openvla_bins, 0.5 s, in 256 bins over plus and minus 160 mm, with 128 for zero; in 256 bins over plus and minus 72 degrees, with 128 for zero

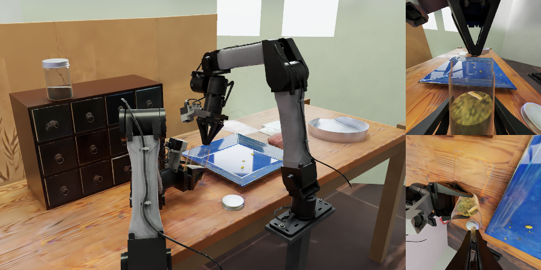R 10 18 1085, -21 98 6, 56 7 82, 8. L -26 98 1080, 71 -24 66, 71 24 -66, 63. Camera 559, 0 -93 -37

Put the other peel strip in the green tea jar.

128 129 129 128 128 128 18 128 128 128 128 128 128 62
